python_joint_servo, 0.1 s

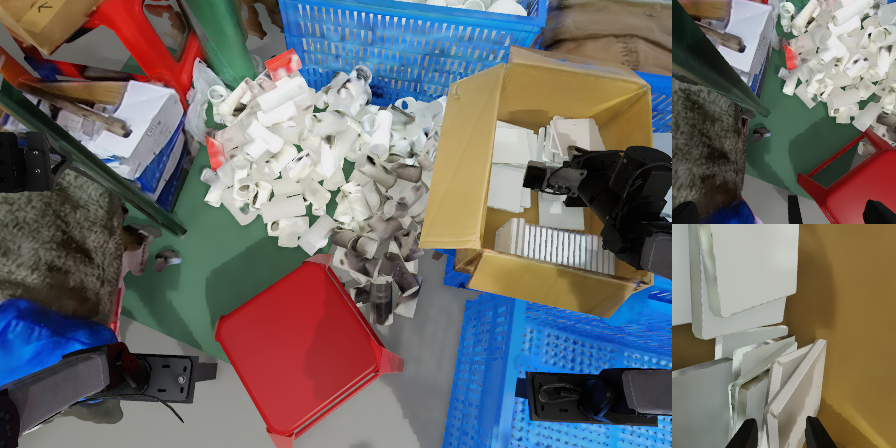R joints 1 92 38 21 -1 -91, 423 -381 76, 82 4 -57, 57 1 82, 28. L joints 13 76 99 -83 7 11, 277 447 311, 50 0 -87, 2 -100 1, 92. Camera 46 27 794, 31 3 -95, 4 -100 -2
right.servo_j([0.024, 1.612, 0.664, 0.358, -0.014, -1.580])
right.gripper.move(0.028)
left.servo_j([0.234, 1.324, 1.732, -1.454, 0.128, 0.184])
left.gripper.move(0.092)

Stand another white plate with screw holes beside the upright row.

right.servo_j([0.024, 1.642, 0.691, 0.341, -0.009, -1.573])
right.gripper.move(0.030)
